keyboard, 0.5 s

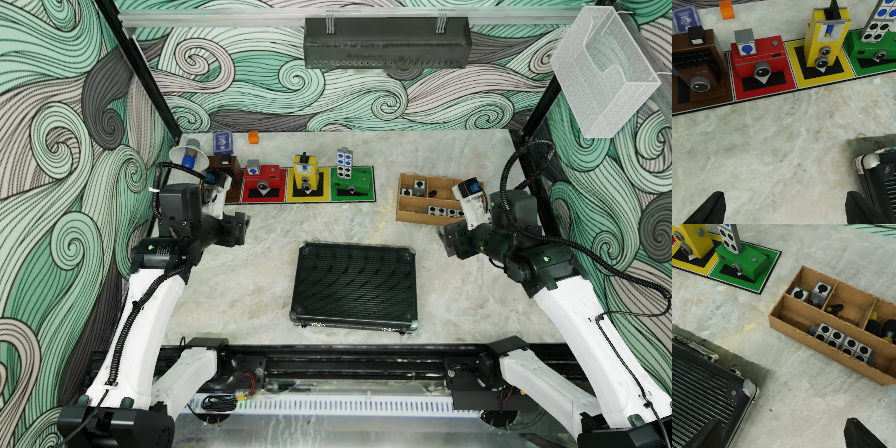R 246 668 399, -27 68 69, 93 0 37, 68. L -242 669 424, 16 68 72, 98 0 -22, 67. Camera 888, -1 85 52, 100 2 0

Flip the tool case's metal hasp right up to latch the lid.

esc
